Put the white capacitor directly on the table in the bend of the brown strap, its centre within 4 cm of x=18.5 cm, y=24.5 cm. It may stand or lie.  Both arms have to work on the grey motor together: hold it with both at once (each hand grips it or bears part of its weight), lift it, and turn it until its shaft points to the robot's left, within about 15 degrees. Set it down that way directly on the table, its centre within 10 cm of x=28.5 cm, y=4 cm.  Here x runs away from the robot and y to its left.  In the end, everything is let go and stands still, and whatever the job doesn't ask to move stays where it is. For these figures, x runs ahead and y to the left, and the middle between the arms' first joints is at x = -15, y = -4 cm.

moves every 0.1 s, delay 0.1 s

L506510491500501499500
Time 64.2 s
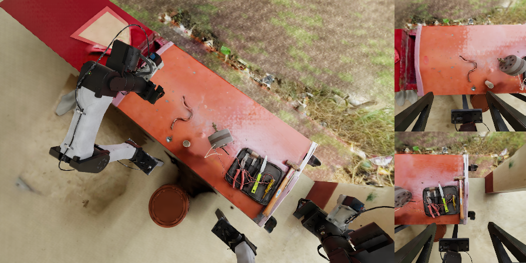C575 R596648222529588537579500438092 L460648334531588537577500436092

L512521482500502498500
L511521479
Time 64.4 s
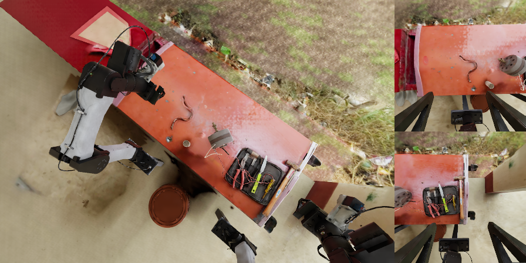C575 R596648222529588537579500438092 L460649334531588537577500436092

L511519475500501497493
L513521475500500496493
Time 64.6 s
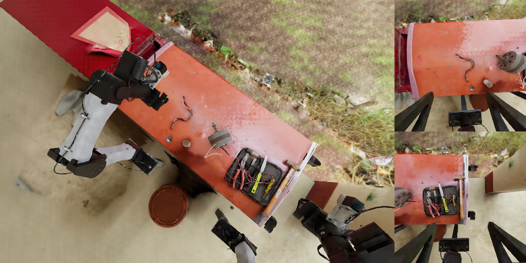C575 R596648222529588537579500438092 L463655329532588535575499433091

L514526472499500496500
L510520479499499497500
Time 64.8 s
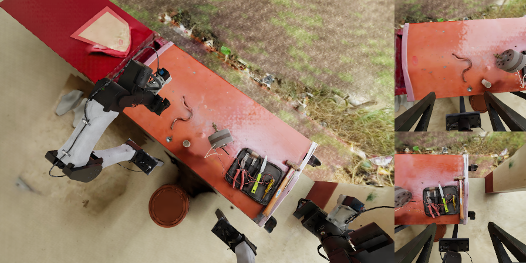C575 R596648222529588537579500438092 L466659325535587535573498432086

L510520480500498497495
L512522479500499497495
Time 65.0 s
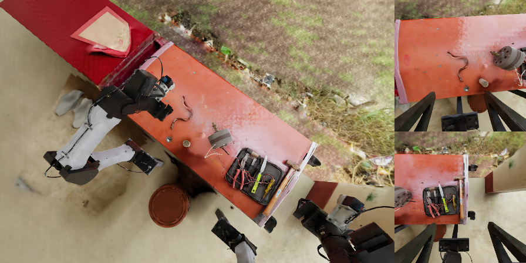C575 R596648222529588537579500438092 L468662322536587533572497431086

L513527474499499497500
L509520481499498497500
